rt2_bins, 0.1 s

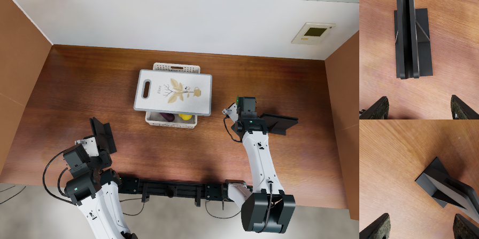R 286 -305 157, 35 -37 -86, 60 -61 51, 57. L 113 300 154, 51 21 -84, 38 -92 0, 55. Camera 6 -33 945, 33 2 -94, 7 -100 0

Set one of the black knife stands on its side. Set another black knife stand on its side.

0 134 122 127 117 152 139 107 128 128 128 128 128 128 105
